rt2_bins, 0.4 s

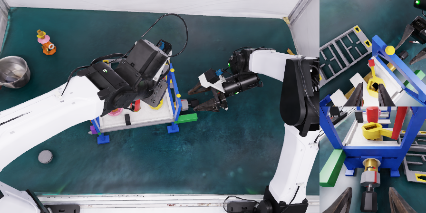R 335 -127 64, -21 90 -39, 98 20 -7, 59. L 326 2 170, 53 -34 -78, -54 -84 0, 21. Camera -14 21 724, 44 -5 -90, -2 -100 5

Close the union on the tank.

0 128 128 128 128 128 128 92 127 128 128 128 127 129 197
